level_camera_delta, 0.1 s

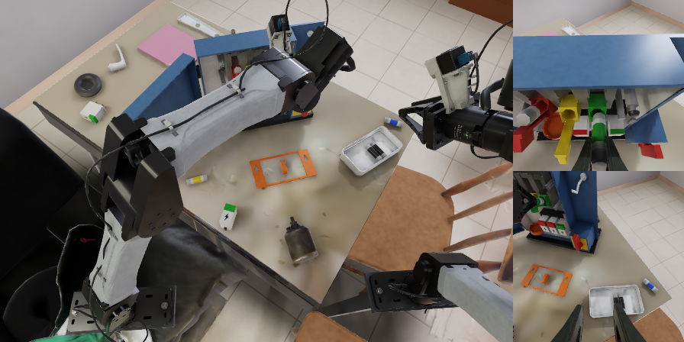R 294 442 362, -40 57 71, 87 0 49, 30. L 45 481 486, -19 57 80, 97 0 24, 14. Camera 693, 2 88 47, 100 -2 0

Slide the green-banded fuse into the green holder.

R500500500500500500499 L497502505500500500486
